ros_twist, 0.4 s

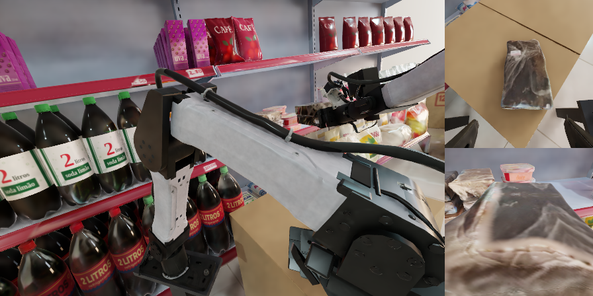R 496 -88 656, 79 53 -31, 55 -83 -1, 70. L 25 -53 520, 73 -4 -68, -7 -100 -2, 92. Camera -252 -8 827, 87 40 -30, 36 -92 -18

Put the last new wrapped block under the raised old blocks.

right_twist: {linear: {x: 0.002, y: 0.000, z: -0.004}, angular: {x: 0.00, y: 0.00, z: 0.00}}
right_gripper: {position: 0.030}
left_twist: {linear: {x: 0.000, y: -0.001, z: 0.000}, angular: {x: 0.00, y: -0.01, z: 0.00}}
left_gripper: {position: 0.092}
